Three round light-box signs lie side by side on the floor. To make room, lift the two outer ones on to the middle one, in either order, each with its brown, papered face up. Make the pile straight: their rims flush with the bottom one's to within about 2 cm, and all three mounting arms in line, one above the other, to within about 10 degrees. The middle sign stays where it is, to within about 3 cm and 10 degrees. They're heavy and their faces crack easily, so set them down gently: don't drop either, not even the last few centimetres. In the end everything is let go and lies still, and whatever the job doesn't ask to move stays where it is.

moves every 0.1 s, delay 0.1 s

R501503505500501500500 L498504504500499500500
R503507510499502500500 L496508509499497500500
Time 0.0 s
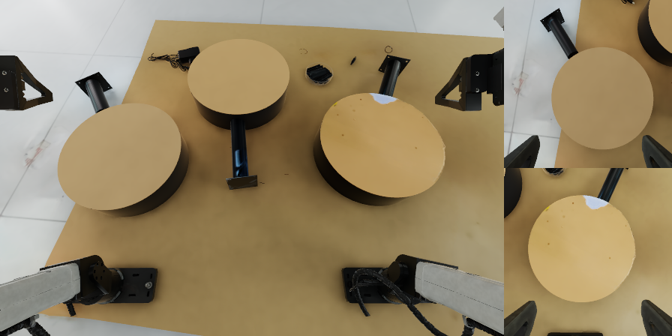C565 R583572310500590543600499500094 L406569312499588548600501501094

R506514522499505500500 L493516518498494500500
R508521531498506500500 L490522527498492500500
R509525537498508500500 L488526532498490500500
R510525540499509500500 L487525535499489500500
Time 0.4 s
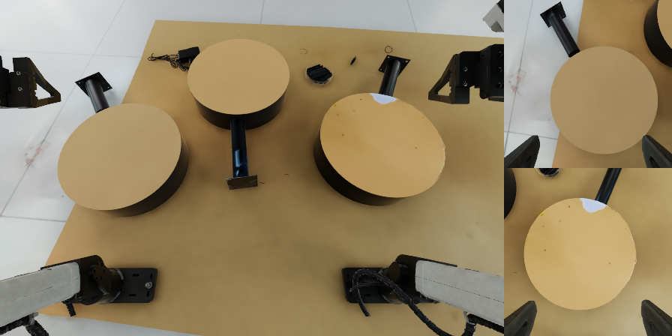C565 R585577316501591541600500497094 L404575315498589545600500505094

R510522539500509500500 L487522534500489501500
R510521539500509500500 L487522534501489501500
R510521539500509500500 L486523535500489500500
R510520540501509499500 L486524535500489500500
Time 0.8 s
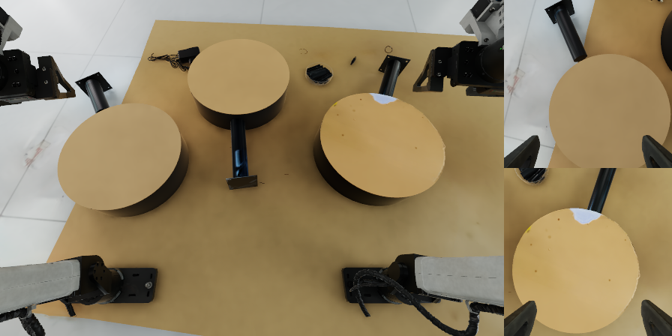C565 R588586327504593537599501489094 L401583324494591541599500515094

R510516542502509499500 L486525536500488500500
R511512545503510499500 L485524536500488501500
R511511545503510499500 L485523536501488501500
R511514544502510499500 L485522537501488501500
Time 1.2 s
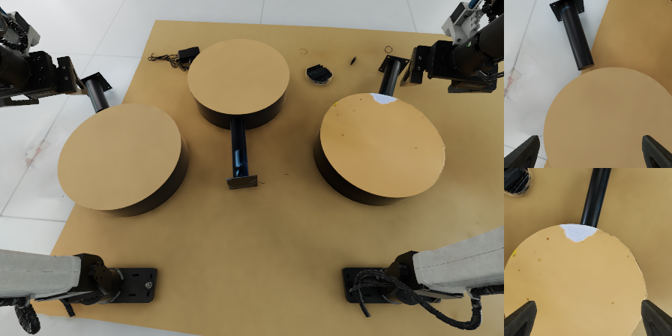C565 R591595339506594534598501480094 L397594334491593536597500525094

R510516542501509499500 L485519539502488501500
R510516541501509499500 L485515540502488501500
R510517541501509499500 L485515539502488501500
R509516539501509499500 L485516536502488500500
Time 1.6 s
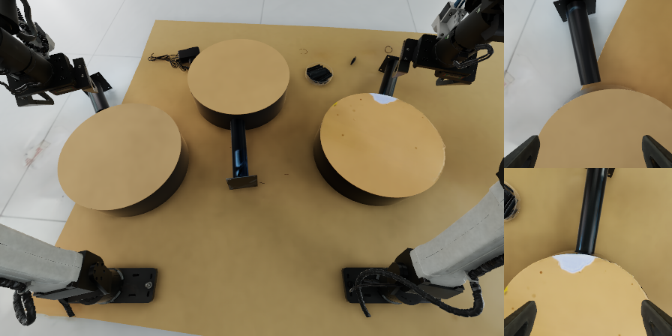C565 R594602352509594532596501472094 L393603343488594531594500535094

R508515536500509499500 L486515532502489500500
R506510526500507499500 L489509524502492501500
R505509520500506499500 L490506522502493501500
R504509514498505499500 L491505520502493501500
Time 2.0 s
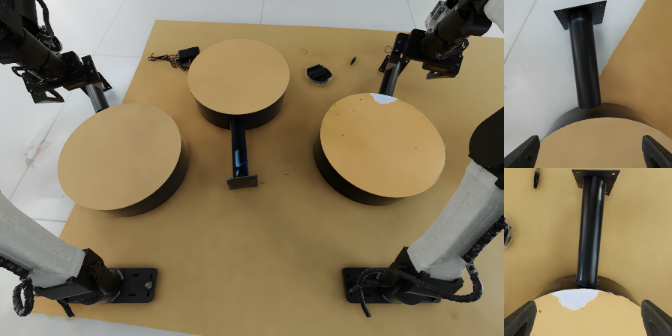C565 R596608363511594532594501465094 L391609351486595529590500543094

R503509514498505500500 L491506520501493501500
R502510511497504500500 L492508516500494501500
R501511506496504500500 L492507513500495501500
R500508502496503500500 L493503509500496501500
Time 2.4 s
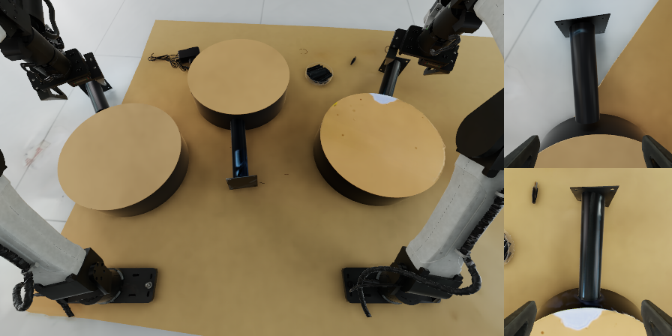C565 R598609368512593534592502462094 L390612355485595529588499547094

R500507501496502500500 L494502509501497501500
R500507501496502500500 L494502510501497501500
R500508503496502499500 L493504510500496501500
R500510502495503499500 L492506512500496501500
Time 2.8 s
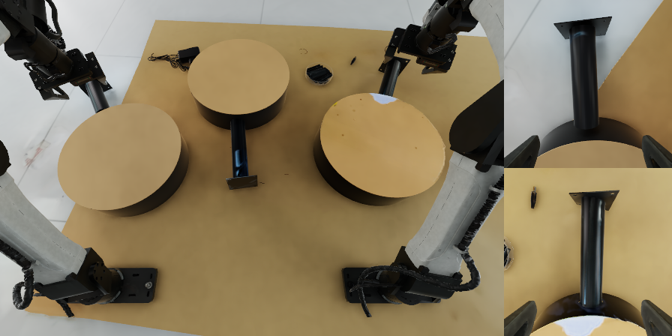C565 R598610371513593534592502460094 L389613357485595528587499549094

R500509500495502500500 L493505509500496501500
R499508497495502500500 L494503506499497501500
R498506495495501500500 L494500504
R498505495496501500500 L494499503
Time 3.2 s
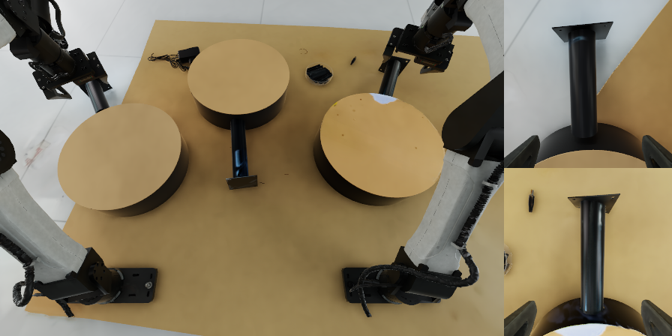C565 R599612372513594533591502459094 L388614359485595528586499550094

R499504495496501499500 L495501501
R498505495496501499500 L495501500
R499504496497500499500 L496502500
R499503497 L497502498
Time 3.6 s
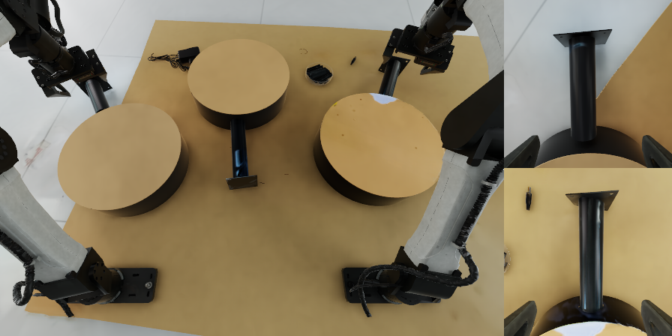C565 R598612372514594531591501458094 L388614361484594529586499551094

R500502499 L498502498
L498501498
hold
hold
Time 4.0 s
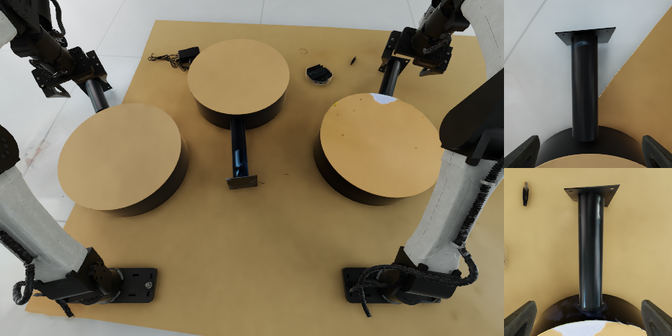C565 R598613371514595529591500458094 L388615360484595527586500551094

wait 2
R501505501 L498506501
R501511502 L497512501
R503525504500500500493 L495525503501500500493
R505536506501500500493 L493538504501500500493
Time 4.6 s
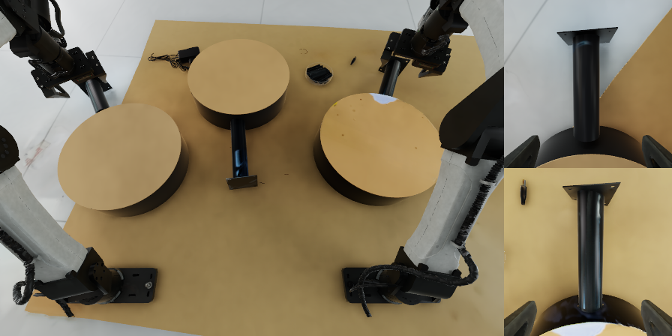C565 R598614371514595529591499458094 L387615360483595527586500552094

R506538509502500500490 L493545505501501500490
R507534511504500500493 L494541508502501501493
R507525512505500499500 L496532510503502501500
R505524511504500500493 L498525510504502501493
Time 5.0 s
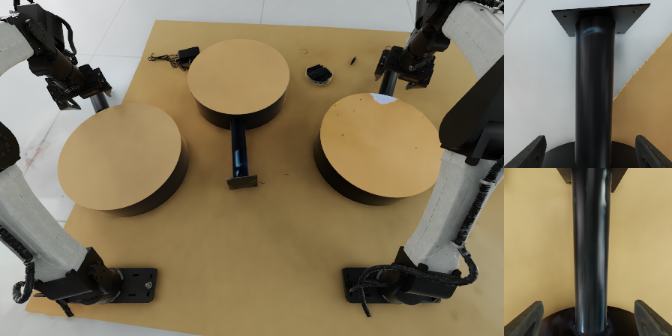C565 R598626371514596526591499458082 L385627359484596524585501553082

R504523509504500500493 L499521508504502501493
R504522506 L499520506503502501500
R504521504 L499519504
R504514505 L499516503
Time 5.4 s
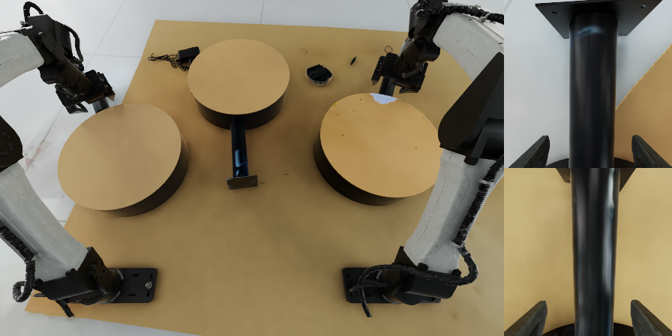C565 R598632373514595528591499458075 L384632361483595526585500553075

R504513505 L500515502501502500495
R504515503 L500515502501502500495
R503517501 L500516501
R503519500 L501518500
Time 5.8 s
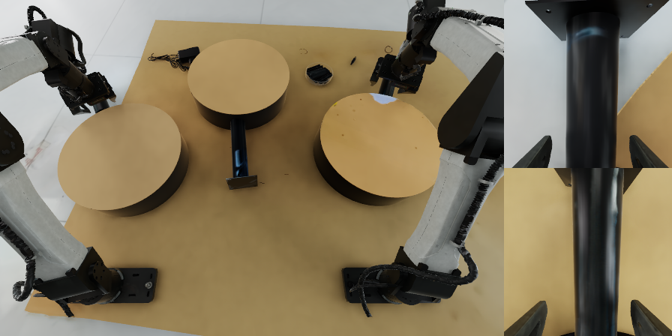C565 R599633374514595529591500458075 L384635362483595527584500554071

R503517500 L501516500
R503513500500500500489 L501512500500502500493
R503510501500500500489 L501509500500502500493
R503508500500500500495 L501508500
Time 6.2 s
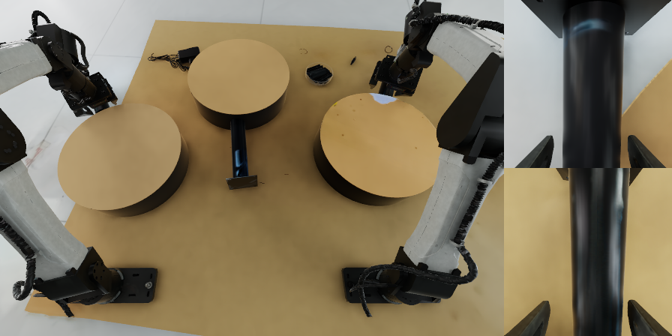C565 R599636374514595529591499458067 L384637362483595527584500554066

R503507500 L501508500
R503506500 L501507500
R503506500 L501507499
R503505499500500500492 L501505499500502500492
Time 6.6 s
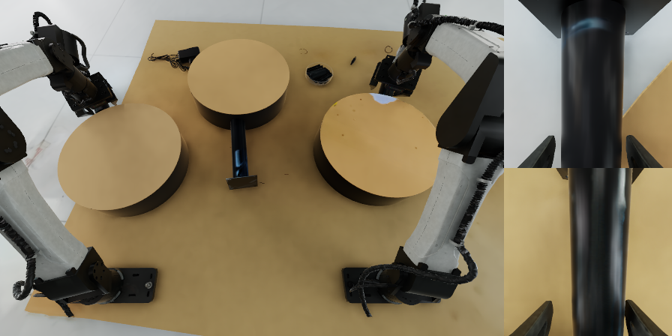C565 R599637374514595529591499458065 L384638362483595527585500553065

R503503499500500500492 L501503500500501500492
R503502499
R502501500
hold
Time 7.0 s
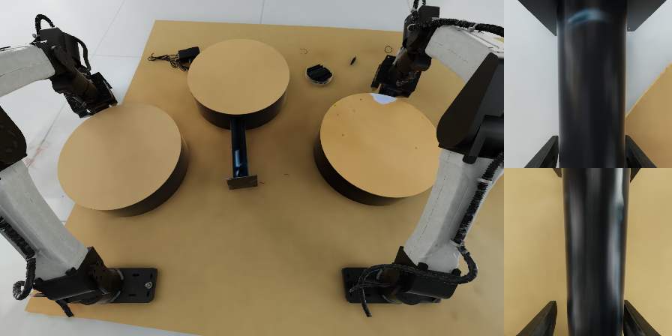C565 R599638374514595529591499458057 L384639362483595527585501552058

hold
R499499500500499501460 L501500500500500500460
R499499500500499501460 L501500500500500500460
R498499501501499501462 L500500499500500500462
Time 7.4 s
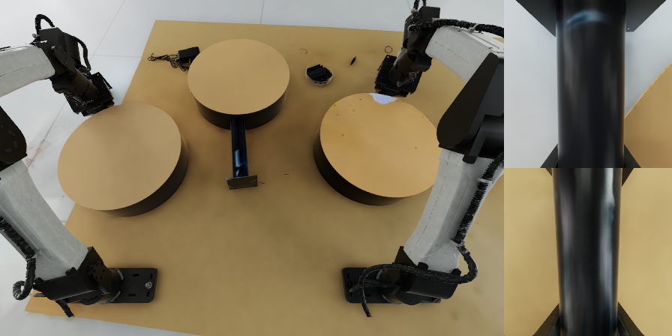C565 R600638374515595529591498458040 L384639362483595527585500552039

R498499501501499501461 L500500499500500500462
R498498501500499501461 L501500499500500500462
R498499501
R498499501
R498498501
R498499501
R498499500
R498498501
R498499501
R498499501
R498499501
R498499500
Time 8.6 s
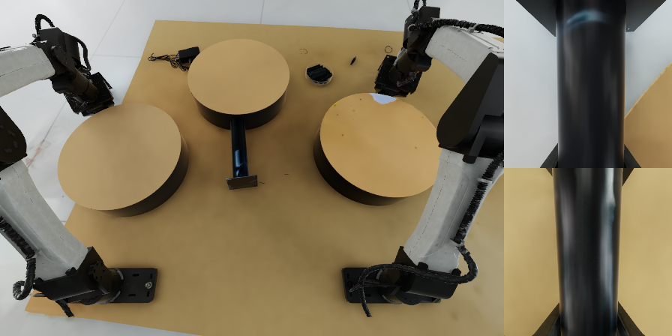C565 R600638374515595529591498458040 L384639362483595527585500552040

R499499500
R498499501
R498499501
R499499500
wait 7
R502499499501502500490 L498499498500498500490
R504498497501505500490 L495499496500496500490
R511497494501510500490 L490498492500491500490
R518496491501515500490 L484497488500486500490
R526495486501522500490 L477496482500479500490
R534495481501529500490 L470496476500472500490
R542495475501536500490 L465495470500466500490
R548495469501543500490 L463495466500463500490
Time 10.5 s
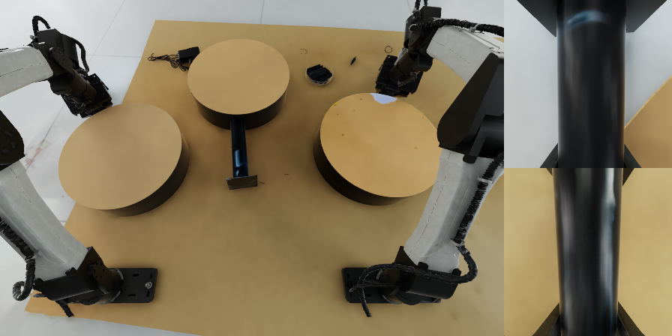C565 R602638373515595528589499455040 L381639360481594526581500558040

R549495464500546499490 L464495462499463500490
R548494460500547499490 L466495459499463499490
R548494454499548497490 L467494455499463499490
R548494449498548496490 L469494452499462499490
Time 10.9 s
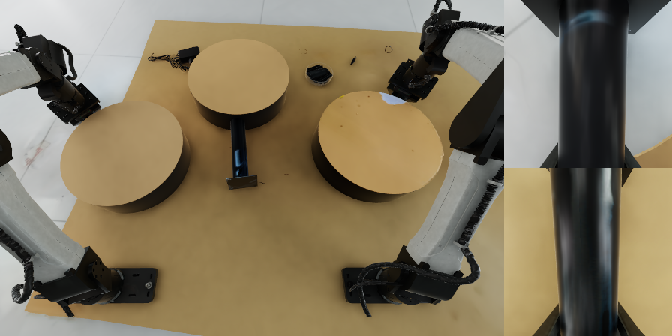C565 R610638369517595526577504436040 L373639354474594522565500576040

R547493445497548495490 L473494448499461499490
R546493442496547494490 L478493445499461499490
R544493438496546493490 L483493443499461498490
R542493435495546493490 L484493443498463498490
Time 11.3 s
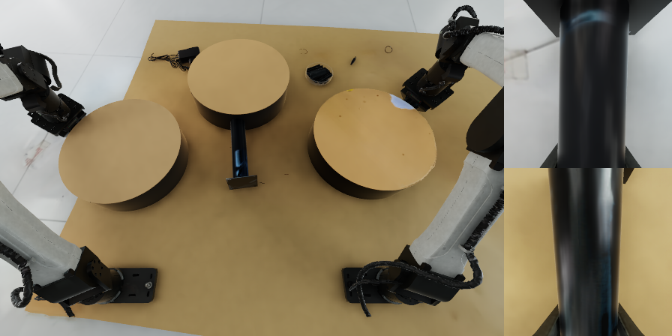C565 R618639362520595522559506419040 L365639345469594517546499589040

R540492432494546492490 L486492441498464499490
R537492431494545492490 L488492440497464499490
R533492428493545492490 L493491439497465499490
R530491426492544492490 L495491439496465499490
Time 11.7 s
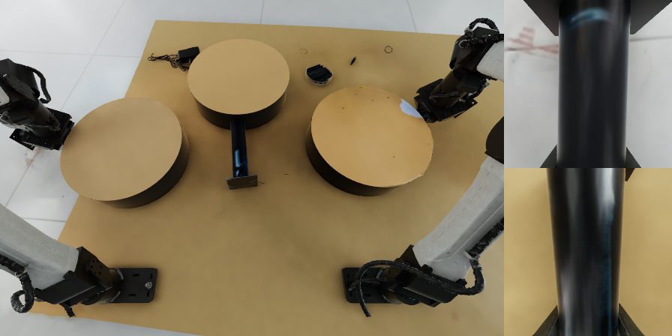C565 R624639351523596516535507407040 L361640333467594509520497598040

R527491424492544491490 L499491437496465499490
R523491422491544491490 L502490437496465499490
R518490421491544491490 L506490436496465499490
R514490422490543492490 L509489436496466499490
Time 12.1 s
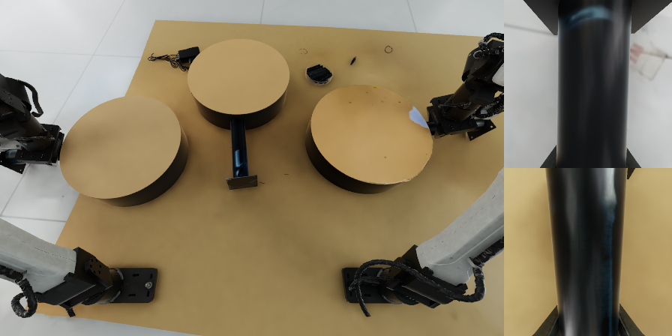C565 R628639337525596508506506400040 L359640318467594500491496600039

R510490422490543492490 L513489437495466499490
R506490422490543492490 L516489438495466499490
R502489424490542492490 L518489441495468499490
R500489429490539492490 L518488445495470499490
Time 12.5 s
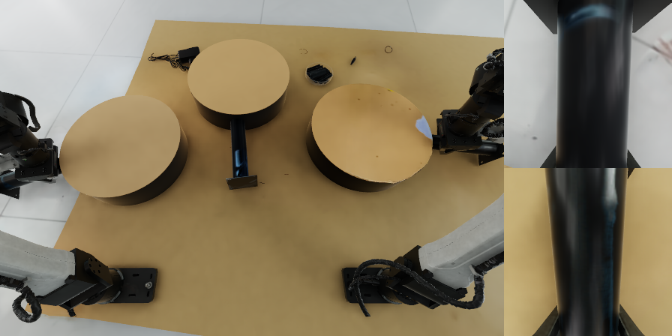C565 R628639324525597499480505402040 L362640306468594493467496594039

R499489435490536493490 L517488450495473499490
R499489440490533493490 L516488456495476499490
R500488444490530493490 L514488461495479499490
R500488447490528493490 L513487464495481499490
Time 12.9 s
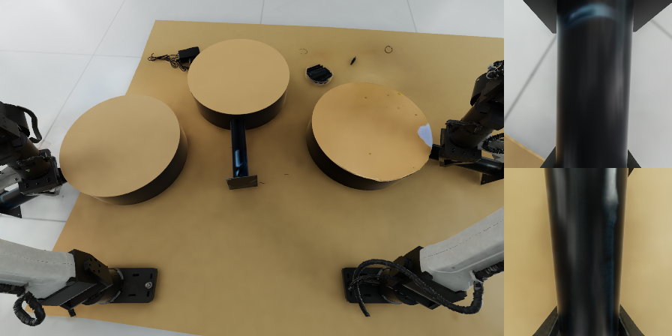C565 R626639315524597493462503407040 L366640298471595487450496587039

R501488450490526493490 L511487467495483499490
R501488452490524493490 L511487468495484499490
R502488453491523493490 L511487468495484499490
R501488453491523493490 L511487468495484499490
